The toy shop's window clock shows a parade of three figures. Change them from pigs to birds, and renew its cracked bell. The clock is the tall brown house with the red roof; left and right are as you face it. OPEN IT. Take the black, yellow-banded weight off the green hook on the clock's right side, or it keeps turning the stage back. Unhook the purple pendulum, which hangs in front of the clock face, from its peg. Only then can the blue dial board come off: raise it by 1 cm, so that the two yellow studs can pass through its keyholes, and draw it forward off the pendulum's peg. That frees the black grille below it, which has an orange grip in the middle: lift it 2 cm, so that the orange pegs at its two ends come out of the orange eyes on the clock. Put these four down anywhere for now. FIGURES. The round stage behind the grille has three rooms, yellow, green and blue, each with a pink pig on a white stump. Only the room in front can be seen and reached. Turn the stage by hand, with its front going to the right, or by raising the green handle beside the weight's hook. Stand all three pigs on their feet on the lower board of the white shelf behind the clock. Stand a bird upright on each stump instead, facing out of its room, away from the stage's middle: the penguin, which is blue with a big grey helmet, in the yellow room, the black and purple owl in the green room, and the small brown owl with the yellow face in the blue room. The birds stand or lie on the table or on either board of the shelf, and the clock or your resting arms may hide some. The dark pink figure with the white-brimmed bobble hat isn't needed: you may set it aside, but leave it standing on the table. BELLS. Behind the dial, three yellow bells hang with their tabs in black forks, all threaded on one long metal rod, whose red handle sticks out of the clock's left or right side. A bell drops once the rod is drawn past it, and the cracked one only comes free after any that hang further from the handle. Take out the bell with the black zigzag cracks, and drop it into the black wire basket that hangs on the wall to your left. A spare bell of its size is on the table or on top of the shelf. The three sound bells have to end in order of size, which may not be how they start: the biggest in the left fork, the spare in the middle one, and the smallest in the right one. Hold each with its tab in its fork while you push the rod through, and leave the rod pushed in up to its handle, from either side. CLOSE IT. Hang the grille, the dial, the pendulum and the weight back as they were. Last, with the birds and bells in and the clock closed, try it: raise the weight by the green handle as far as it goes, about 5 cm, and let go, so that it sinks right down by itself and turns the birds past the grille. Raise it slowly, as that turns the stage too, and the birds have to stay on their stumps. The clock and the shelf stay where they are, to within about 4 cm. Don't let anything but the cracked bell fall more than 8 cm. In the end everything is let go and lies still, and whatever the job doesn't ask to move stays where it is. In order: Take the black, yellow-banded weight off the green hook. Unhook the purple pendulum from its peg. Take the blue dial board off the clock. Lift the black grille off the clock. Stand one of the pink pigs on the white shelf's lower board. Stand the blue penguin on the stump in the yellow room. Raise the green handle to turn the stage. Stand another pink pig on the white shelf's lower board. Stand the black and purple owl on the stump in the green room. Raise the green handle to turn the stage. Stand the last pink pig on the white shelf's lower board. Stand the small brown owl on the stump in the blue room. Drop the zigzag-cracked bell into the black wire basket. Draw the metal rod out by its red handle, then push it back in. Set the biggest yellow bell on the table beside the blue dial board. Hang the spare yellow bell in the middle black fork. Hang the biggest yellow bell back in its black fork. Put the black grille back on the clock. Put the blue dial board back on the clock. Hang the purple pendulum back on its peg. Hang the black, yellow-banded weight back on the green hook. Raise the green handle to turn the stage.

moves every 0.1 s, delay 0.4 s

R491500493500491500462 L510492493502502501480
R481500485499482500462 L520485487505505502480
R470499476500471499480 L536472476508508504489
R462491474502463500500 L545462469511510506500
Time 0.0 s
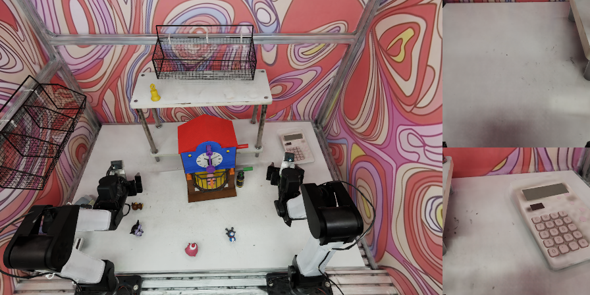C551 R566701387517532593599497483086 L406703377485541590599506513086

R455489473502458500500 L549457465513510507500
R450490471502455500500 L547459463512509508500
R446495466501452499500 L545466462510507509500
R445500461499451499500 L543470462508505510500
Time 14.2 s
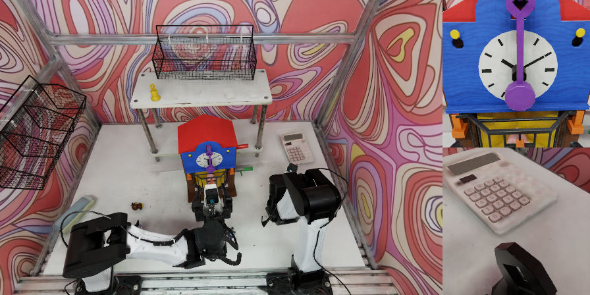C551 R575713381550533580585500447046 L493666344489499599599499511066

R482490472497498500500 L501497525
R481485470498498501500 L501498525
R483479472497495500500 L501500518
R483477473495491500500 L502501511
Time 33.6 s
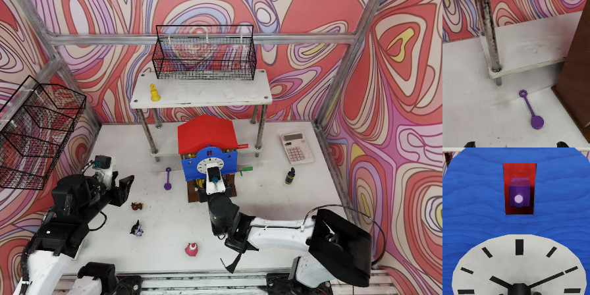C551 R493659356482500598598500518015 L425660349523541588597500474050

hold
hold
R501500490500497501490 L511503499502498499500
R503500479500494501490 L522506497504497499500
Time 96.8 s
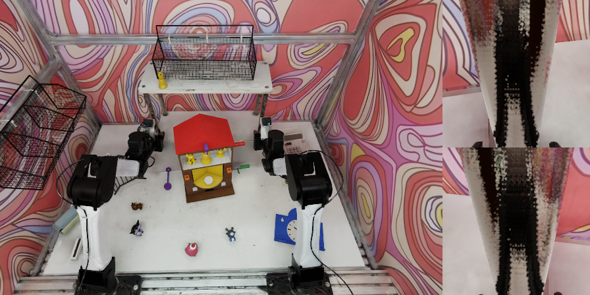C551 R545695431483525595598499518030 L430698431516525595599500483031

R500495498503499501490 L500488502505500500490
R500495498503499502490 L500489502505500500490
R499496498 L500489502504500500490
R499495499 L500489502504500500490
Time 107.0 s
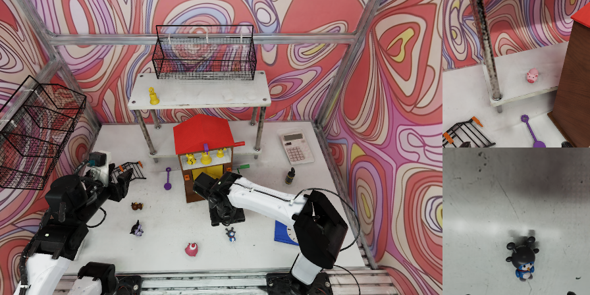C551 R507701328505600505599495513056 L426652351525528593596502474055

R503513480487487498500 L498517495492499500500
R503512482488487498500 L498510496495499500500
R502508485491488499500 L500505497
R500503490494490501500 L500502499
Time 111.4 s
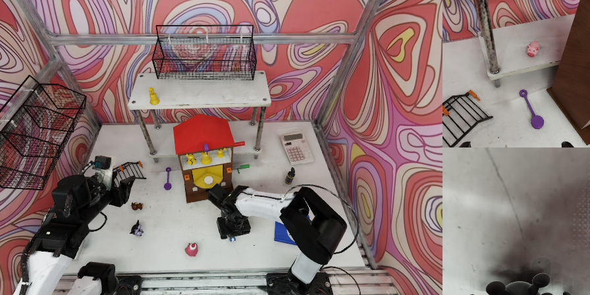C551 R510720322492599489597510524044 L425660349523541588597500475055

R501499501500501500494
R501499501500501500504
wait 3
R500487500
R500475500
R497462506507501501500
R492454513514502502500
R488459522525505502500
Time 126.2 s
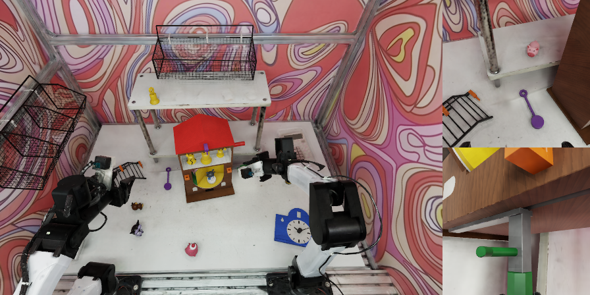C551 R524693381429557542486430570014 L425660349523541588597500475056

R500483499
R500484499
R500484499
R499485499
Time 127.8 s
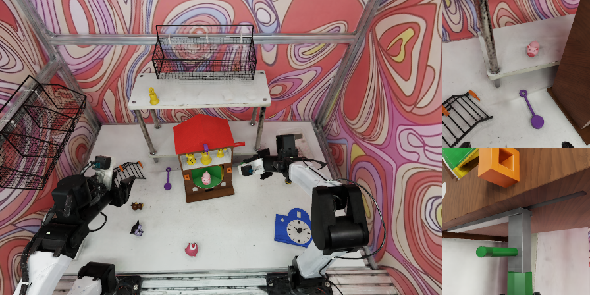C551 R524688381430556543486429569014 L425660349523541588597500475056

hold
R499501500500500501521 L512505501500498500500
R499501500500500501521 L524510502501496499500
R500501501500500500513 L536515503502494498500
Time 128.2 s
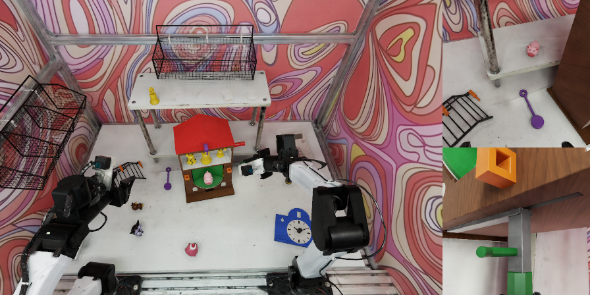C551 R524688381430556543486429569014 L425660349523541588597500475056

R502504502 L535516507503489498500
R511498497 L538517512505483497500
R520491491 L542517515507480496500
R526483483498505502500 L548518516509478495500
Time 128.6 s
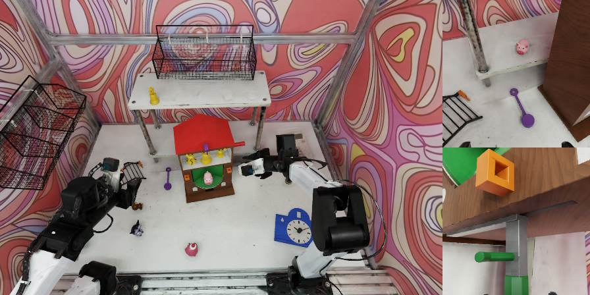C551 R523687381428555542486429569034 L432663348526542587596500471056

R528478477496509505500 L550516517510476493500
R519482473492515511500 L552512516512476491500
R513491471486521516500 L554506516513477490500
R509496474482525520500 L559497517515478487500
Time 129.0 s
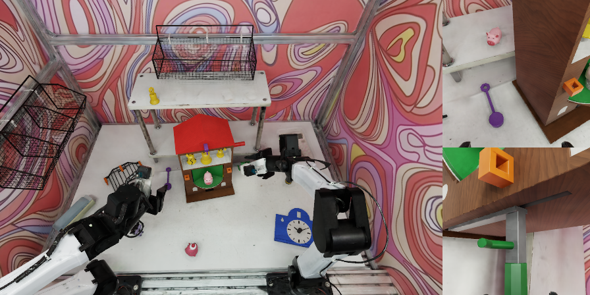C551 R527685380429555544487428568034 L451673348523544587596503473056

R510493480482529522500 L562500515514480487500
R512490484483532523500 L552504511512482489500
R514490485483535524500 L541505508509485492500
R516490486482537525500 L519499505507488494500
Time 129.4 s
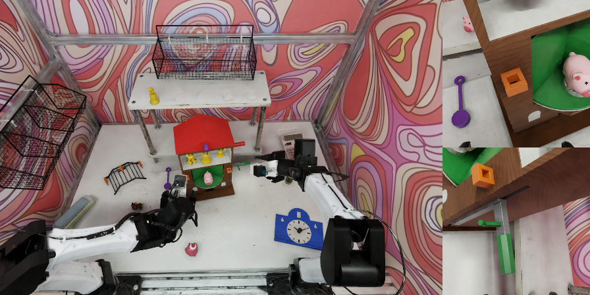C551 R533676372430548553504429570034 L471687350508542590599509487056

R517490486482538525500 L505496504505491496500
R518490486481539526500 L495497501504494499500
R520493485480540527500 L495499501502495501500
R522497484478542528500 L497500500502496502500
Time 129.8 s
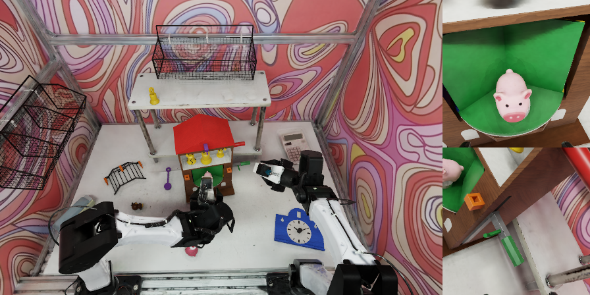C551 R535670363436541565538443573034 L490690354500534594600501500056

R525502483476543528500 L497500500501497502500
R526505486477541526500 L499501500501498502500
R527502489480539523500
R525502497486530515500
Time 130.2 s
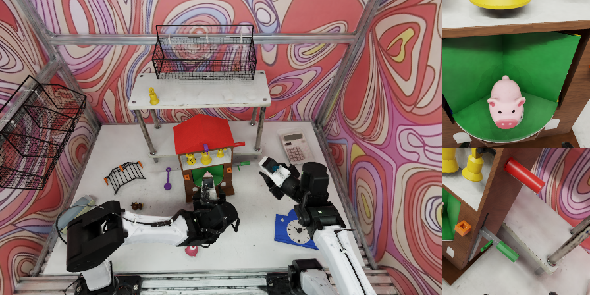C551 R537660356449534579570464561034 L491689354497531595600497504056

R522504501491522508500
R518505504495516503500
R513503504497511501500
R511499505499509500500
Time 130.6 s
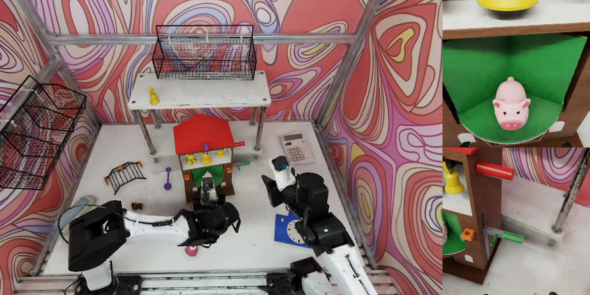C551 R539658349463538585590493542034 L490689354494530595600498506056

R509498505500507500500
R507497505501505500500
R504499504501503500500
R502499503
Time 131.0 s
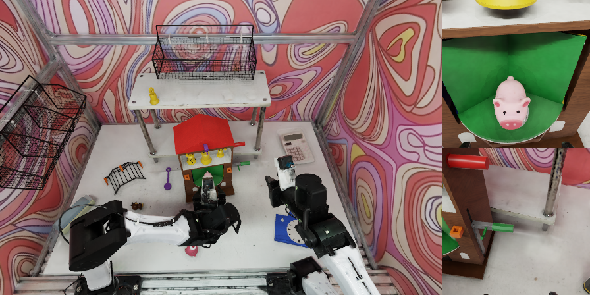C551 R542660348471542586595500532034 L490689354494530595600499507056

R500498502
R500498502
R499498501
R499498501
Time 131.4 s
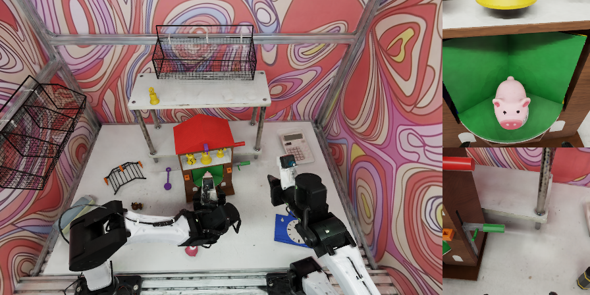C551 R544660349476543587596500527034 L490689354494530595600499507056

hold
hold
hold
R499501499
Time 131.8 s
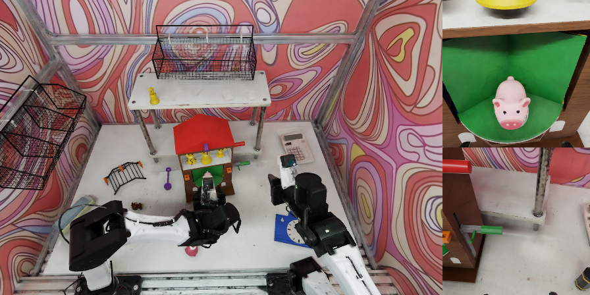C551 R544660350476542588597500526034 L490689354494530595600499507056

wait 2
L499502509500499500500
L498505518500498500500
L498507524
L497508527500498500500
L498507527
L500506526
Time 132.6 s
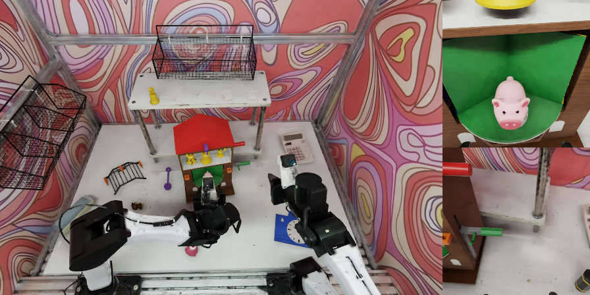C551 R544659350476541588597500526034 L491690355494530595600499507056

L501505525
L501505525
L502503518
L503501511
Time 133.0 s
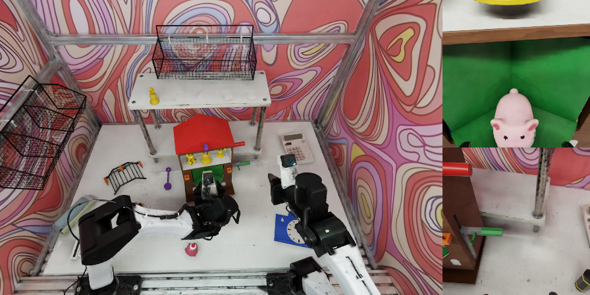C551 R544659350476541588597500526034 L489693362491530595600500510056

L503499506
L502499505
L501500504
L500500504
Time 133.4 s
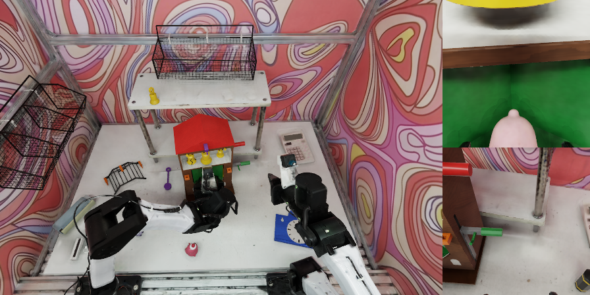C551 R544659350476541588597500526034 L489694368490530595599500510056

L500501503
L499501503
hold
hold
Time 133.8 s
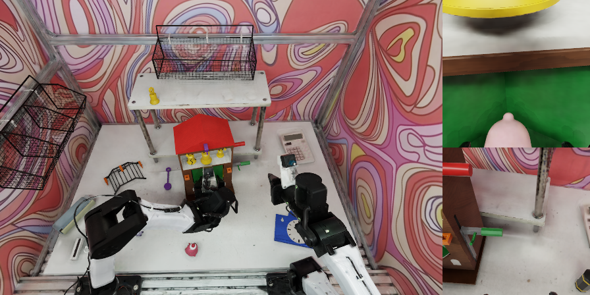C551 R544659350476541588597500526034 L490694368492530595600499509056

hold
hold
L499501499500500500465
L499501499500500500465
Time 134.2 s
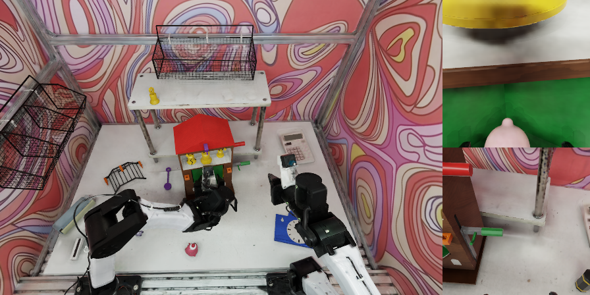C551 R544659350476541588597500526034 L490694369492530595600498509056

L499501499500500500482
L499501499500500501495
L499501499500500501495
L499501499500500501495
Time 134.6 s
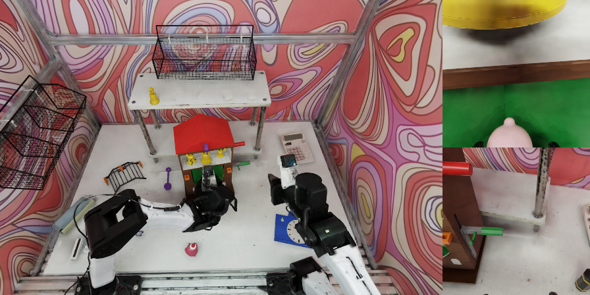C551 R544659350476541588597500526034 L490694369493530595600498508033

L499501499500500500505
hold
L499501499
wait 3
L500494492
L501487485
R485499498501497500522 L500479469
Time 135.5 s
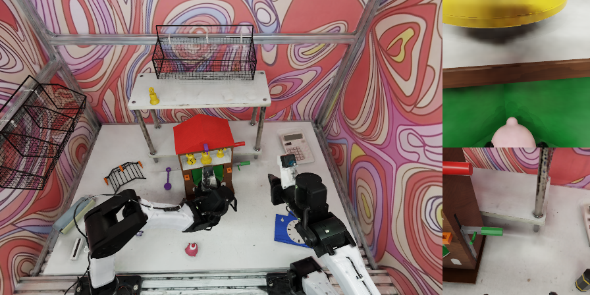C551 R544659350476541588597500526034 L489694369493530595600498508026

R470497496502493501522 L498472455499500500500
R448494494503489503512 L481462454494503497500
R438491496505489505500 L460456463489504495500
R431488497506490507500 L440454474484506494500
R430483499508491508500 L434456480480508493500
R430480500509492510500 L433475496482509496500
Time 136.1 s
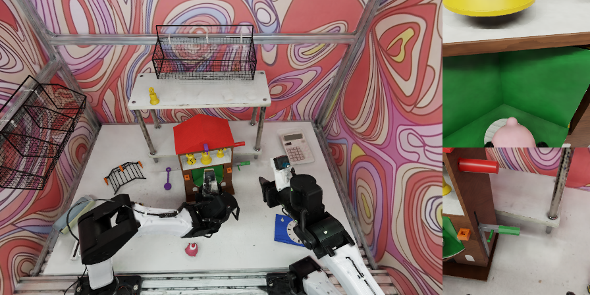C551 R536659347468541585594499535055 L491690360496532595600499505026

R429477500510492511500 L434493510484510500500
R428481497509491512500 L449518528490508506500
R427486494509491513500 L466529540497508507500
R431498490508492513500 L483530547504508506500
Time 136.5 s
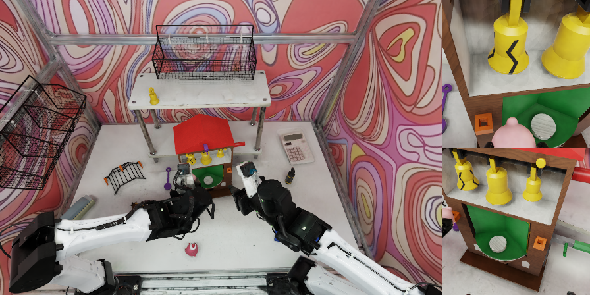C551 R512661343450540577584499555056 L474672354504541591599488501026

R435510487506493512500 L489523554509506503500
R440522485504495510500 L492513560514505501500
R444532484503495509500 L491505564518504500500
R446537484502496508500 L488504566520503500500
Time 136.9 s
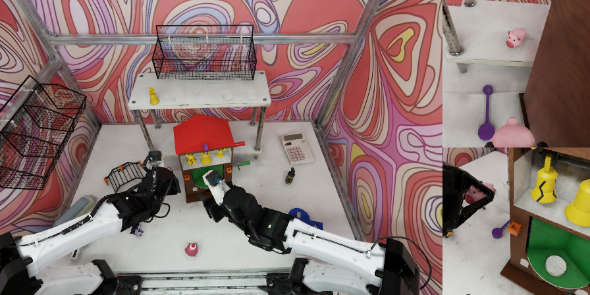C551 R488665339438537569574498568056 L453678363501551586600492503026

R446537483501496508500 L486503567521502500500
R445535482501496509500 L490497559520502500500
R442532482501495510500 L494489553520502499500
R440527483501495511500 L503472539519503497500
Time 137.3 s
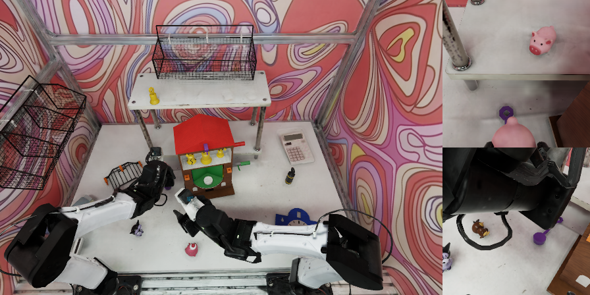C551 R467679332430535562565497576056 L445692381497548588600499504026

R439525483501495511500 L506466526516503496500
R448520485501496511500 L507472523512503497500
R457516487500496509500 L506481527509503497500
R474505493500498508500 L504489533507502498500
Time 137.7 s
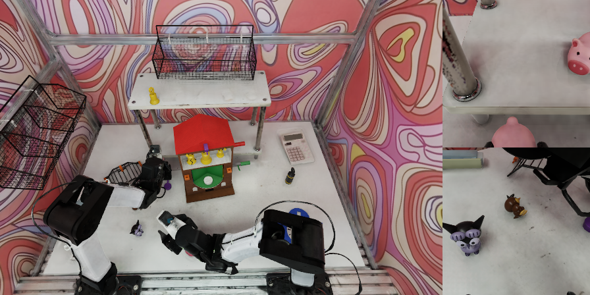C551 R451699324425538554557496582056 L438702395494541591600503506025

R484497498500500507500 L503495533505502498500
R491493499499501506500 L504497532505502498500
R493495499499501505500 L504495532505502498500
R494498499499501504500 L504494525505502498500
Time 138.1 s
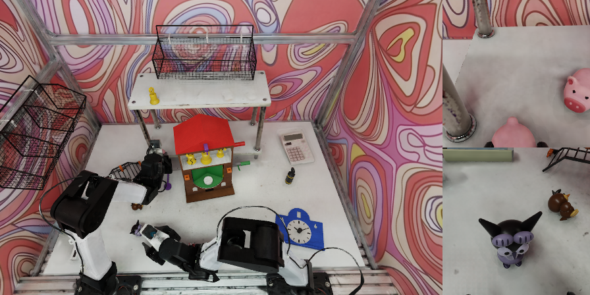C551 R437710319421535550552497585056 L439699402495533594600501505025

R495498499499501504500 L504493519505502498500
R496499499 L504496511504502499500
L504497509504502499500
L503496508503502499500
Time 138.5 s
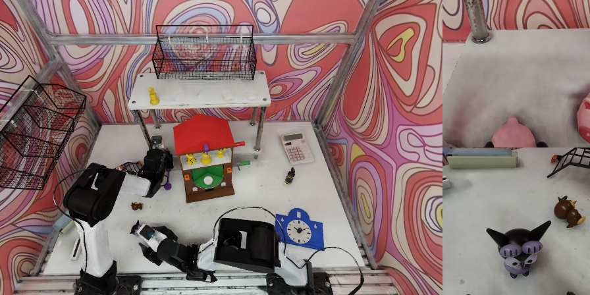C551 R435709319420533550552498585056 L439702410495533594600501505025

R500500502 L503494508503502499500
L503494507502502499500
L503495507
L503495507
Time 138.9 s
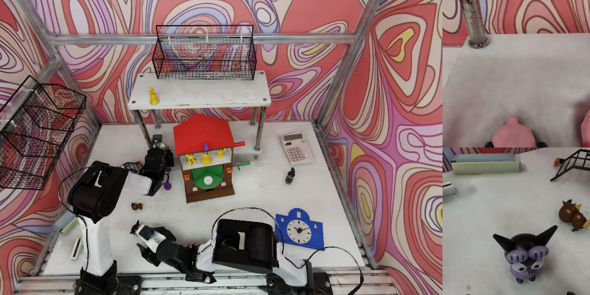C551 R434708318419531549552500586056 L439703412495531595600500505025

L503494507
L503495505
L502497503
L502497501
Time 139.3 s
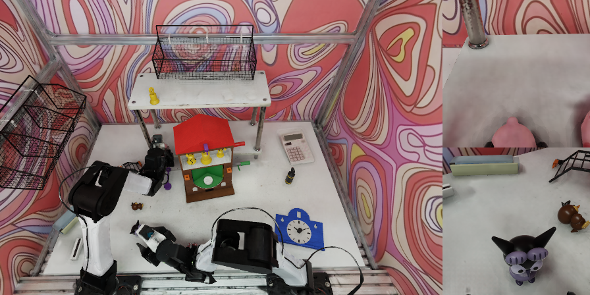C551 R434708319419530550553501585056 L439703412496531595600500504025

L501498501
L500498501
L500498501
L500498501
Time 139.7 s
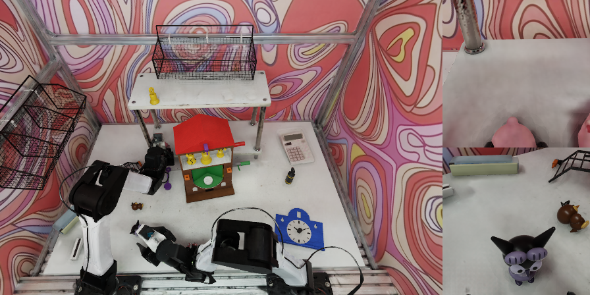C551 R434708319419530550553501585056 L439702413497530595600499503025

L500498500
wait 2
R492504507 L499499500501499500519
R484508514 L499499500501499500519
R479510516 L500500500500500500512
R479511517
R480511514500498498500 L500497488
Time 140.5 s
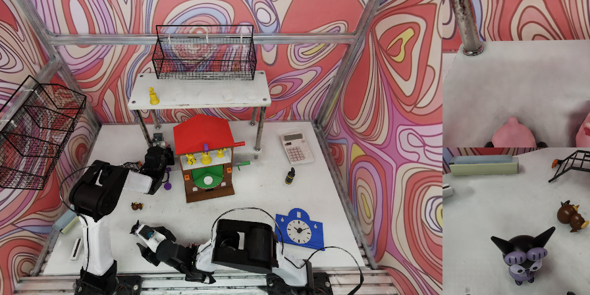C551 R433708319419530550553501585056 L440702414498530595600499503029

R479510511500497498500 L500493476
R487508506500497497500 L501487464
R495507502500497497500 L500475459
R500505499500497497500 L499461458500502500500
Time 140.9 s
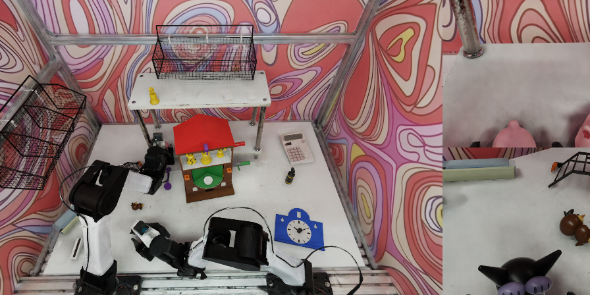C551 R427710324419529552554502584056 L440702414498529596600499503044

R500504499500498497500 L495453457499504501500
R500504500500498498500 L489446454496506503500
R500503500 L489446451494509505500
L487455444490512506500
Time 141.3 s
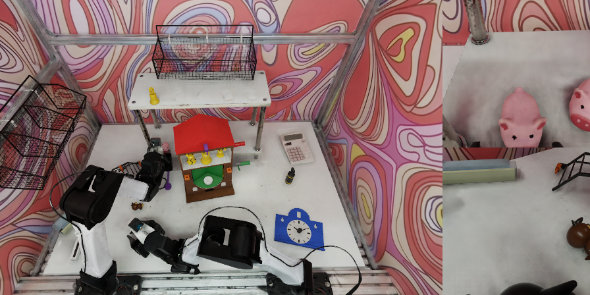C551 R422712326419529551554502584056 L439699404499530595600500502044

L484467438487512506500
L483484430484513506500
L485495424483513505500
L485506420483513503500
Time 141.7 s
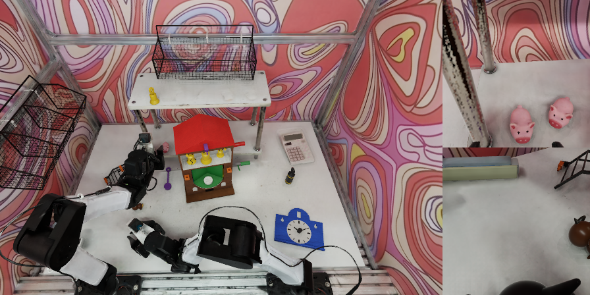C551 R422712326419530550553501585056 L437675392504525597600500496044

L486511419483513502500
L489518430483512501500
L494521441484511501500
L501524462485509501500
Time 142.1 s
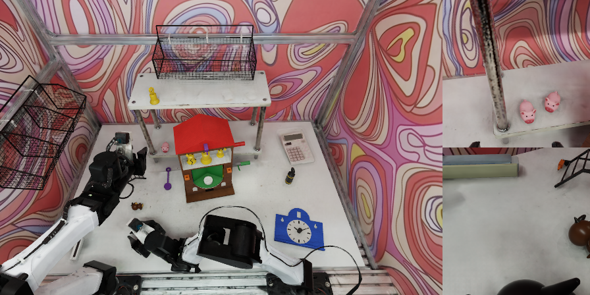C551 R423713326419531550552500585056 L430658373512527596599502487044

L505521477488507501500
L507514486492505500500
L504506491496504500500
L503501493498503499500
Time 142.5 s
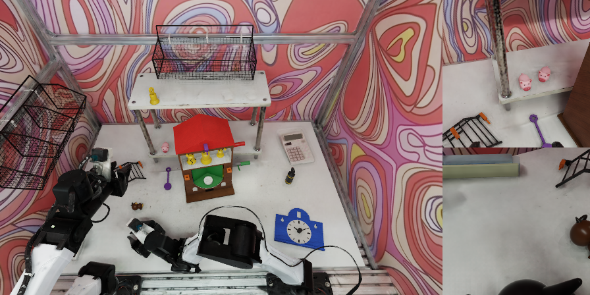C551 R422713326419531549552501585056 L424655354518532593598501480044

L503499494
L502498495
L501497496
L500497498
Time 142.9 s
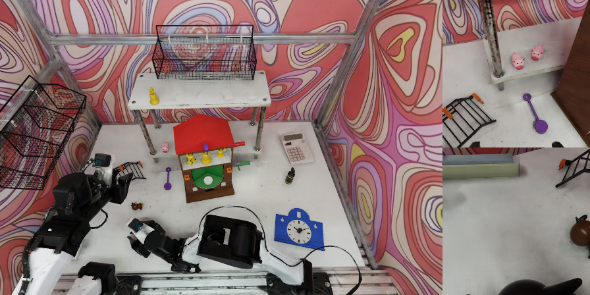C551 R422713326419531549552501585056 L424660351521540589597500476044

hold
hold
hold
R500500500500500500476
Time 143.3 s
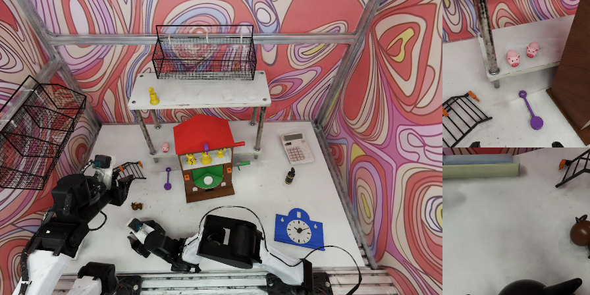C551 R422713326419531549552501585056 L425660349524541588597499474044

R500500500500500500476
R500500500500500500486
R500500500500500500492
R500500500500500500492
